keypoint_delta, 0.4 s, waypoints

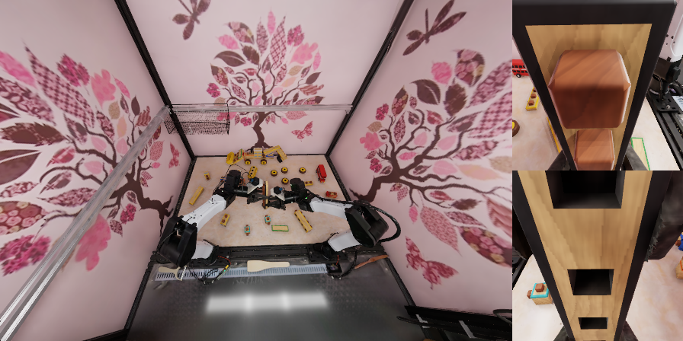R 68 721 377, -95 32 -2, -2 1 100, 31. L 50 639 378, 98 22 0, 0 0 -100, 31. Camera 871, 0 77 64, 100 0 0

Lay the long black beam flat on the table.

R507499500500499489499498511 L501499502499500532499500469
